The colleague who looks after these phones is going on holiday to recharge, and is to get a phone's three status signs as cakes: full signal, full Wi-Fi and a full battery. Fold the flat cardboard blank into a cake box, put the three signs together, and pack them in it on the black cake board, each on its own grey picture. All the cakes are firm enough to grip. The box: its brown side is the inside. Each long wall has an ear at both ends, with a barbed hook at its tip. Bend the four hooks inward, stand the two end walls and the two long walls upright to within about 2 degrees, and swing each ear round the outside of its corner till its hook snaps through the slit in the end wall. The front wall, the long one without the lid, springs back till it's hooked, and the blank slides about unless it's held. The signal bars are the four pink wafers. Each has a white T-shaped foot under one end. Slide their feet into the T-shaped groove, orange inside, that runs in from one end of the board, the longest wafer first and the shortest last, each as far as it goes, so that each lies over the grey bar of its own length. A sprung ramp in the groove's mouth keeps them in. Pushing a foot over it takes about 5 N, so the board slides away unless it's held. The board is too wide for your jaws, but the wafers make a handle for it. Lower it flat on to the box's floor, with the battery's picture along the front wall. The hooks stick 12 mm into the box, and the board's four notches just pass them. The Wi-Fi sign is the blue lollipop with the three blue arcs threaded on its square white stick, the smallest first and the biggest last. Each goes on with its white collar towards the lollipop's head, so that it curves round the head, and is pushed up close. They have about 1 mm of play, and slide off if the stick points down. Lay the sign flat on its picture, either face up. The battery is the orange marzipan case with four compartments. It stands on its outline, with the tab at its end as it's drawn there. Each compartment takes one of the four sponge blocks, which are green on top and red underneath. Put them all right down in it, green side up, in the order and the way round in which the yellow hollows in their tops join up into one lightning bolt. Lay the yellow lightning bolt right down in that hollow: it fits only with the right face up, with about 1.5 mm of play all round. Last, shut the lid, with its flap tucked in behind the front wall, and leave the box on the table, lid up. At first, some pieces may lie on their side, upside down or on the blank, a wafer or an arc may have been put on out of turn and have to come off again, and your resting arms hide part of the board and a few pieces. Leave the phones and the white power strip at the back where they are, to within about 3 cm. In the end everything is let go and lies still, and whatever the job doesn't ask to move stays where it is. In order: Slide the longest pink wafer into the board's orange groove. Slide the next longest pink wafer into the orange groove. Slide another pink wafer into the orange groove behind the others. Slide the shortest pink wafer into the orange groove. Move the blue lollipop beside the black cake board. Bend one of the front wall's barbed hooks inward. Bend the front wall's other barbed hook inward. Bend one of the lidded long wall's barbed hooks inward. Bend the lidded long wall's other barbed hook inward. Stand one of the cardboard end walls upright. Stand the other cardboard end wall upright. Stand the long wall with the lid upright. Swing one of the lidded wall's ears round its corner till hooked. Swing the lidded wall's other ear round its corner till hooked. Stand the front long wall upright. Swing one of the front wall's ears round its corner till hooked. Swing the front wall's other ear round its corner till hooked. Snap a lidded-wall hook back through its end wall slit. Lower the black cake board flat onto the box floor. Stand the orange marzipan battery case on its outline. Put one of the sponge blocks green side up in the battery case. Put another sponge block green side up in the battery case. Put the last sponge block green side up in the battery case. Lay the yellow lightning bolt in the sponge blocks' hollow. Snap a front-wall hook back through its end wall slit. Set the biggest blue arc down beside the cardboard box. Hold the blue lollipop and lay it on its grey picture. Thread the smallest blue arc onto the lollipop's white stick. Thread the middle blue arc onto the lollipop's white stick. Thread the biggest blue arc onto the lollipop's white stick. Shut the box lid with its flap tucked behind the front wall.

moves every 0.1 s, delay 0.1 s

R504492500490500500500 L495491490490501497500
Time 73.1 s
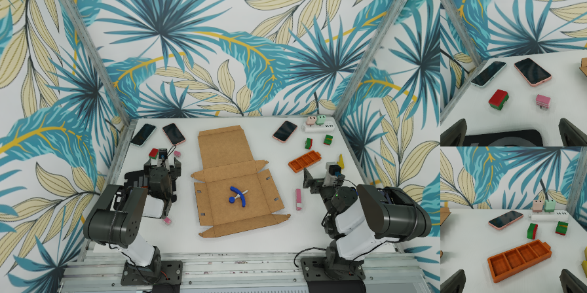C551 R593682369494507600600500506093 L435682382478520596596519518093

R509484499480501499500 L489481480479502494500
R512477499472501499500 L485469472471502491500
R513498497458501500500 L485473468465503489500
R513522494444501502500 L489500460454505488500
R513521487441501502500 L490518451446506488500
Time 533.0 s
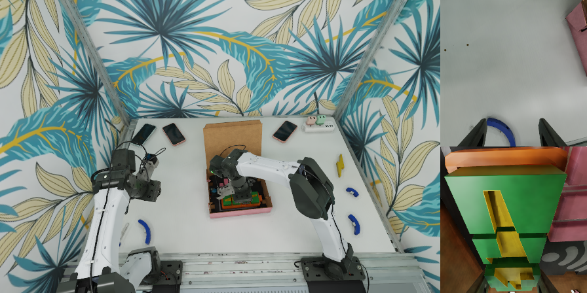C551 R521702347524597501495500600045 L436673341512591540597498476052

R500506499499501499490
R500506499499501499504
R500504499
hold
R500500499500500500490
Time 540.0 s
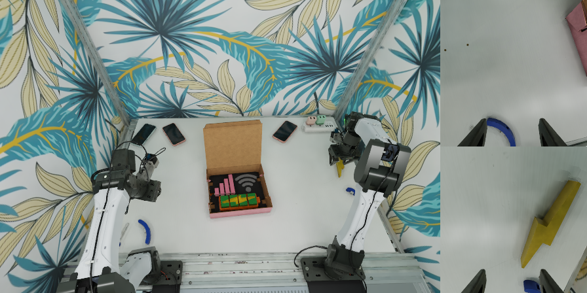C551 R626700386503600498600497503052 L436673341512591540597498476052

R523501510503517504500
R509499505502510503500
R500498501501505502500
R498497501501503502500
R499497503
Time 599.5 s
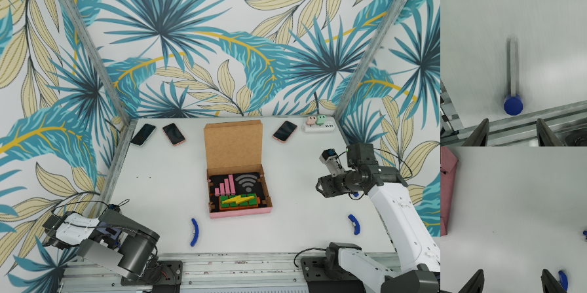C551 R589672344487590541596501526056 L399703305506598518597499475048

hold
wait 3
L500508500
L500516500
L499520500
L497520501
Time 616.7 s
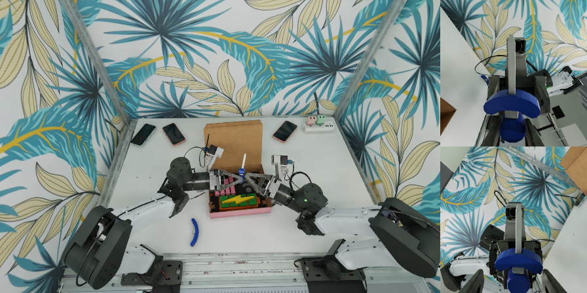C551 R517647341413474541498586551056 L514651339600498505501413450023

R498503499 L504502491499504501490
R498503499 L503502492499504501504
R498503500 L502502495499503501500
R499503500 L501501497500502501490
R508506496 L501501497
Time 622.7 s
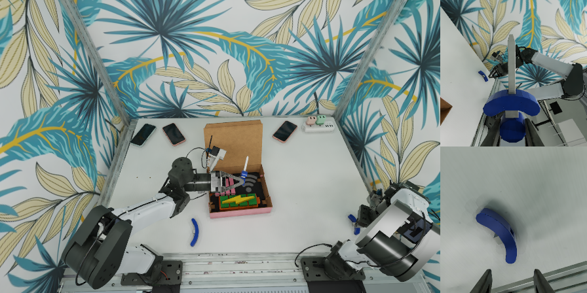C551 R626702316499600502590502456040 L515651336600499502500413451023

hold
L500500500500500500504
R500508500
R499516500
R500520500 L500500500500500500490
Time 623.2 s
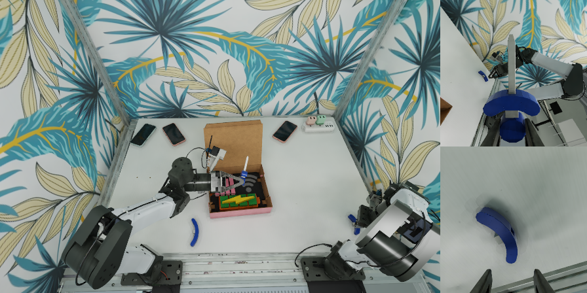C551 R626703316499600501590502456040 L515651336600499502500413451023

R502519503
R505515505 L500500500500500500504
R507514506502500497500
R506509505502500497500 L500500500500500500490
R505505505
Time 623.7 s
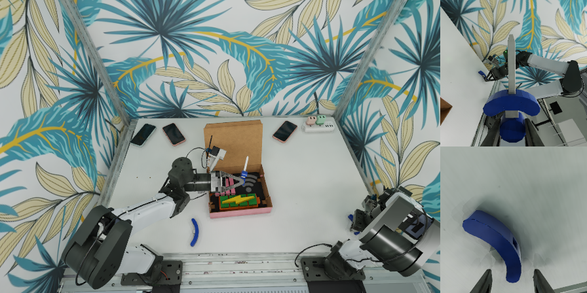C551 R625710315497600500590503456040 L515651336600499502500413451023

R505502505 L500500500500500500504
R504501504
R503501503
R502501502 L500500500500500500490
R502501502
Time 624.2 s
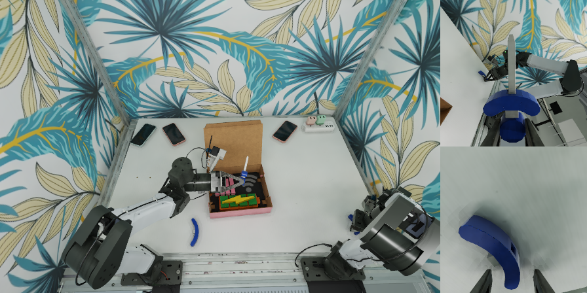C551 R626711315499600501590502456040 L515651336600499502500413451023

L500500500500500500504
hold
L500500500500500500490
hold
R499500500500500500483 L500500500500500500504
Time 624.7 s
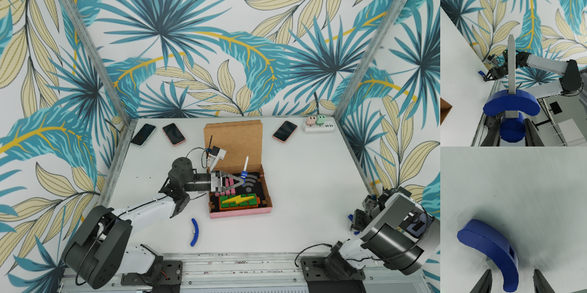C551 R626711316499600502590502456040 L515651336600499502500413451023

R499500500500500500483
R499500500500500500491 L500500500500500500490
hold
L500500500500500500504
hold
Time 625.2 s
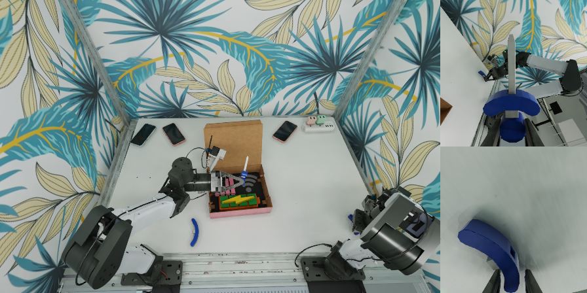C551 R626711316499600502590502456023 L515651336600499502500413451023

R500500500500500500485 L500500500500500500490
R500499500500500500485
R500499500500500500493 L500500500500500500504
hold
L500500500500500500490
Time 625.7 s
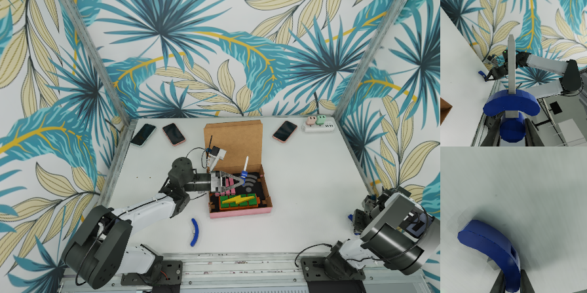C551 R626711316499600502590502456013 L515651336600499502500413451023

hold
R501500501500500500504 L500500500500500500504
hold
R501485501
R500470501 L500500500500500500490
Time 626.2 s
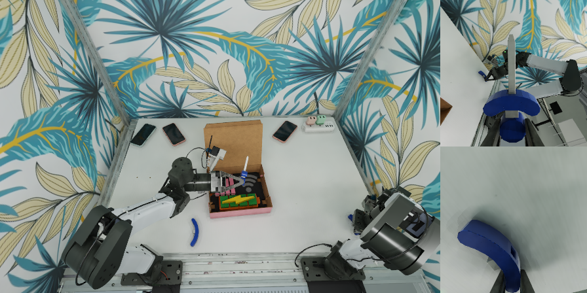C551 R626711316499600501590502456013 L515651336600499502500413451023

R495465505504499499500
R489467507508498498500 L500500500500500500504
R477476508511496499500
R471480511514495500500 L500500500500500500490
R465482515518494500500
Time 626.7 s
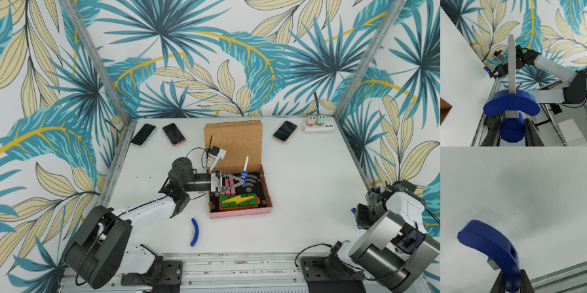C551 R624700318505599510591500459013 L515651336600499502500413451023

R462482516521493501500 L500500500500500500504
R460480520524492502500
R459478522525491503500
R455476525527488505500 L500500500500500500490
R452473527529486506500
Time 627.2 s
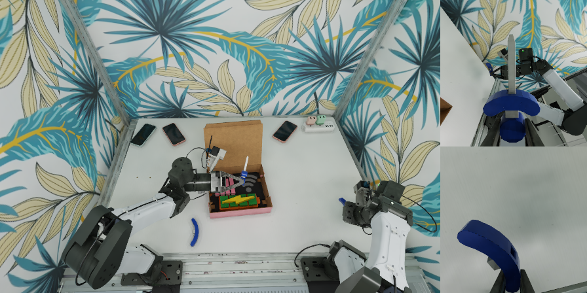C551 R610690325506591540596506472013 L515651336600499502500413451023

R445468531533483509500 L500500500500500500504
R441463535537479510500
R437456540540475513500 L500500500500500500490
R436450542542473514500
R436445544542470516500 L500500500500500500504
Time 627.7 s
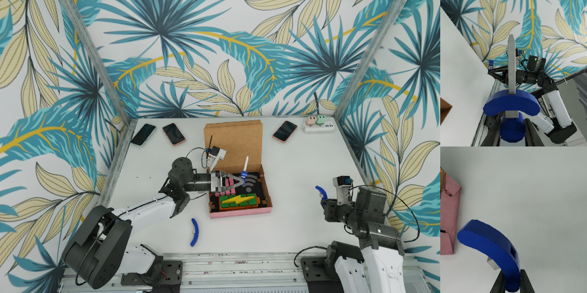C551 R586680334481568571598519508013 L515651336600499502500413451023

R435439545543468516500
R441436542541469516500 L500500500500500500490
R445436538539469515500
R451439530536471513500 L500500500500500500504
R456440524534473511500
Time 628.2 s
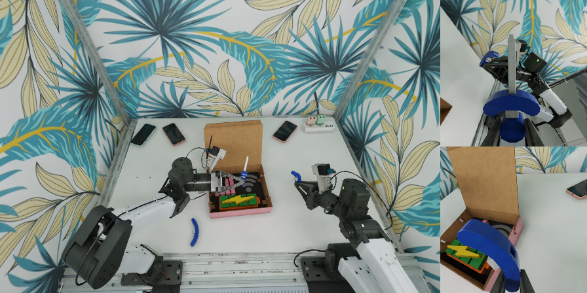C551 R564670347442534574581527552013 L515651336600499502500413451023

R461442518533475510500 L500500500500500500490
R464445514531476509500
R466447512530477508500 L500500500500500500504
R467446510529477508500
R468443511529477508500 L500500500500500500490
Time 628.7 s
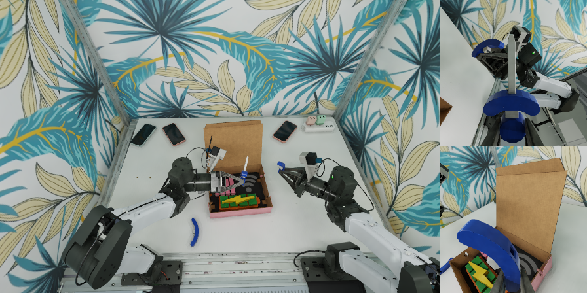C551 R550662355420513559560523577013 L515651336600499502500413451023

R469443510529477508500
R468445508529477507500 L500500500500500500504
R468450507528476507500
R469456504526478506500 L500500500500500500490
R470462502523480506500
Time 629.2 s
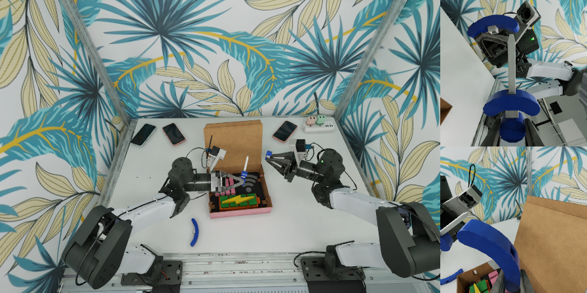C551 R537651362407496535535509593013 L515651336600499502500413451023

R470470496518486504500 L500500500500500500504
R470477493514492503500
R472484492510497502500 L500500500500500500490
R473489497508500502500
R484491504507503502500 L500500500500500500504
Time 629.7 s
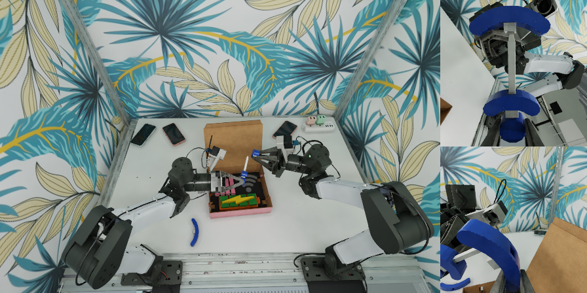C551 R524645358402489517517498599013 L515651336600499502500413451023

R493492509506504502500
R500492510506505501500
R500492508506504501500 L500500500500500500490
R500491507506503501500
R500491506505502502500 L500500500500500500504
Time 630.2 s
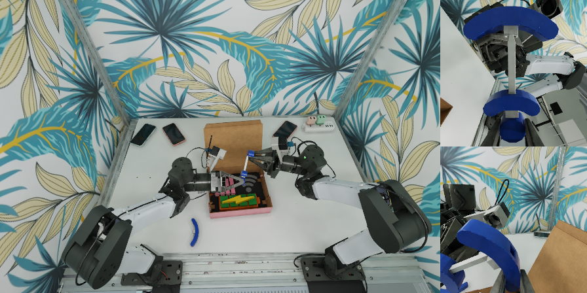C551 R521645359402488518518497598013 L515651337600499502500413451023

R500492505504502501500
R500495503503501501500 L500500500500500500490
R500497501
R500498500 L500500500500500500504
hold
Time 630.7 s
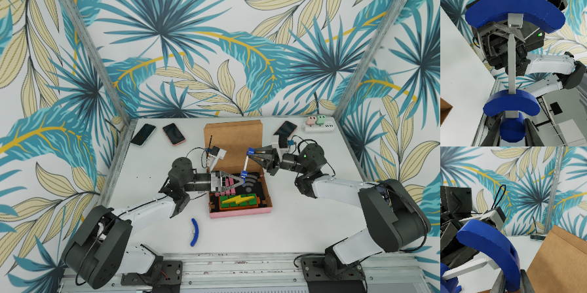C551 R521644360403487519520493598013 L515651337600499502500413451023

L500500500500500500490
hold
L500500500500500500504
hold
R500502500 L500500500500500500490
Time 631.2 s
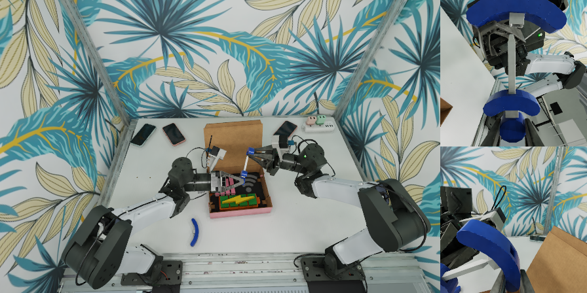C551 R521643360403486519520493598013 L515651337600499502500413451023

R499503500499501500500
R498503500 L500500500500500500504
R498504499498501500500
R499504499 L500500500500500500490
R499504500
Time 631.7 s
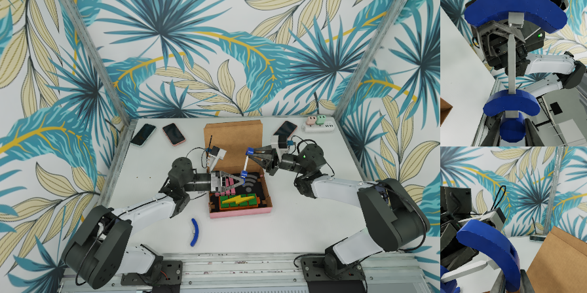C551 R520643360403486520521493598013 L515651337600499502500413451023

R500504499 L500500500500500500504
R500504499
R500504499 L500500500500500500490
R500504499
R500504499 L500500500500500500504
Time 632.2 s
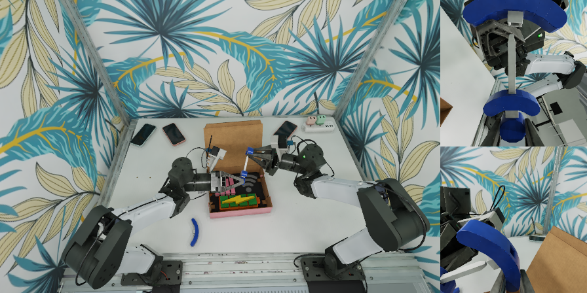C551 R520643360403486520521493597013 L515651337600499502500413451023

R500504499
R500504499 L500500500500500500490
R500504499
R500503499 L500500500500500500504
hold
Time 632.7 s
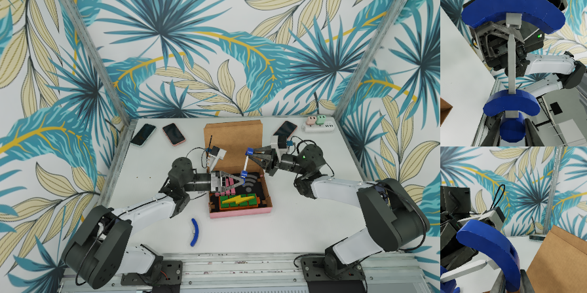C551 R520644360403486520521494598013 L515651337600499502500413451023

hold
L500500500500500500490
hold
L500500500500500500504
R500500499499501501500
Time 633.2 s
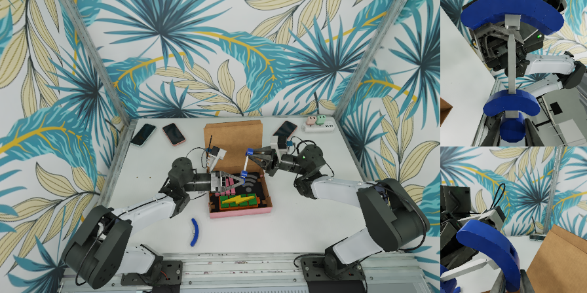C551 R520644360403486520521494598013 L515651337600499502500413451023

L500500500500500500490
R500500498
R500498498 L500500500500500500504
R500498496
R499499494
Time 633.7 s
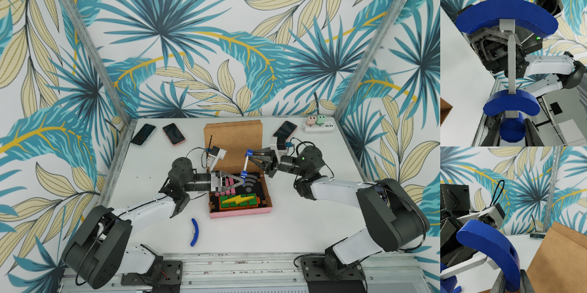C551 R520646360403487521522496597013 L515651337600499502500413451023

R499498493 L500500500500500500490
R498497492
R498497491 L500500500500500500504
R499495492503498501500
R501492495504499501500
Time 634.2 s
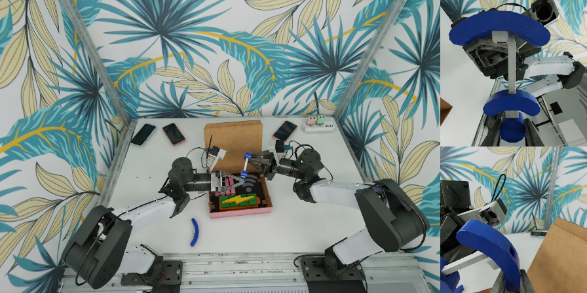C551 R519648358403488523523497597013 L515651337600499502500413451023

R501492496504499501500 L500500500500500500490
R501492496504499501500
R501492495504499501500 L500500500500500500504
R501492496503499501500
R501493496503499501500 L500501500499500500490
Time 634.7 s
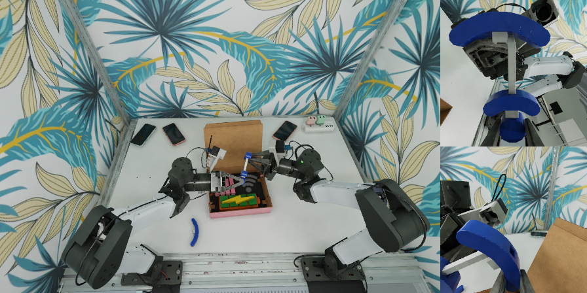C551 R519647358403487522523497597013 L515651336600499501500413450023

R500494497
R500496498 L500503500498500501504
R500497499 L500503500
R500497499 L500503500498499501490
R500497499 L500503500
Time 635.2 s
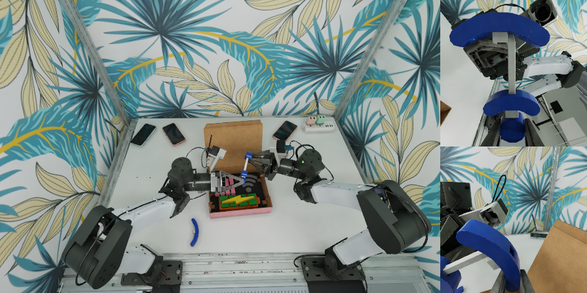C551 R520647358403487522523496597013 L515650336600498501499414449023

R500497499 L500503500498499501504
R500497499 L500503500
R500497499 L500503501498499501490
R500497499 L500503501
R500498499 L500503501498499501504
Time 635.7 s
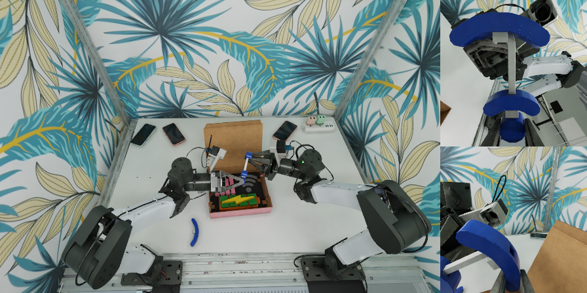C551 R520647358403487522523496597013 L515650336600498501499414449023

R500498499 L499503501
R500498499 L499504501498500501490
L499504501
L500504501498500501504
L500504500
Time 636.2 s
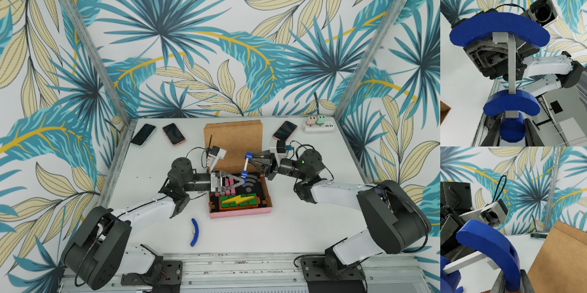C551 R520646358403487522523496597013 L515650336600498501499414449023

L500503500498500501490
L500503500
R501497503 L500502500499500500504
R503495507500499500500 L500502500
R504494510 L500502500499500500490
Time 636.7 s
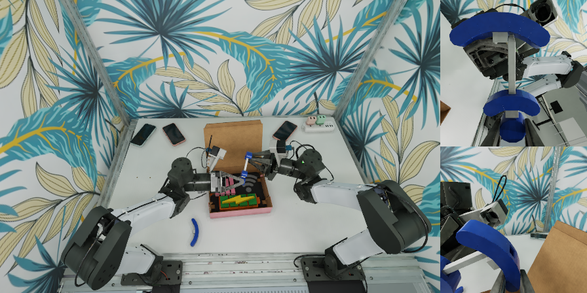C551 R520646358403487522523496597013 L515650336600498501499414449023

R503492512 L500503500
R501493512 L500503501499500501504
R499498509 L500502501
R499506507493500499500 L499491499505501498490
R498509506491501498500 L499486498507501496490
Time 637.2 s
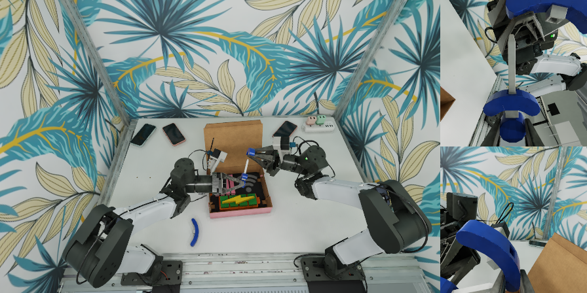C551 R521641358403483518520488597013 L515655336600503502503410457023

R498508506491501498500 L499486499508501496504
R498508506491502498500 L499486499507501496500
R498511507490502498500 L499488499506501497490
R497514509489502497500 L500491498505501497490
R498516510488502497500 L500493498504501498504
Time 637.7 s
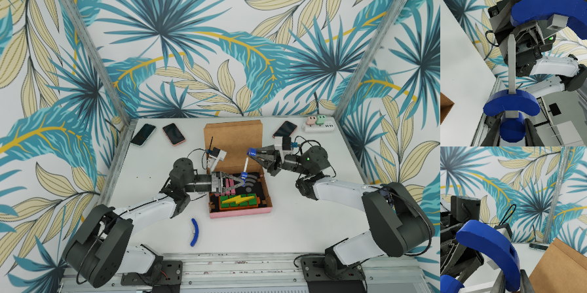C551 R521639356403482517519486597013 L515653337600501502502412453023

R498516511488502497500 L500494498503501499500
R498516511489502497500 L500497498501501500490
R498514510490502497500 L501499498
R498512509492502498500 L501501499500501500504
R499510508494502499500
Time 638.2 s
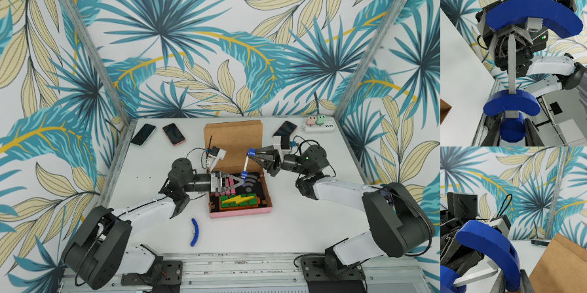C551 R521640357403484518519491598013 L515651336600499502500413450023

R499507506496502499500 L501501500499500501490
R499505503
L501501501499500500504
hold
R500498499 L501500501500500500490
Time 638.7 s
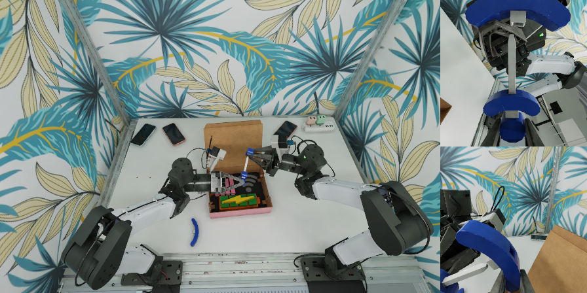C551 R520643359403487521521497598013 L515651336600499501500413451023

R500498499
L500500501500500500504
R500498499
L500502501499500500490
L500502500
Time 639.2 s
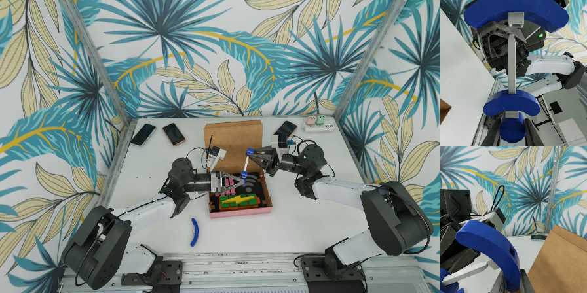C551 R520643359403487521521497598013 L515651336600499501500413450023

L500501500499500500504
hold
L500501500499500500490
R500500500
R501501500 L500501500500500500504
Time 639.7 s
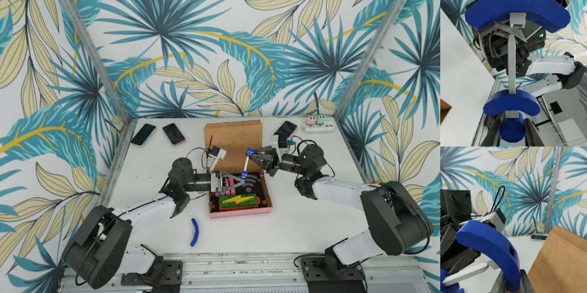C551 R520643359403487521521497598013 L515651336600499501500413450023

R501503501500501501500
R501505501 L500501500500500500490
R501506501
R501507501 L500501500499500500504
R501508501
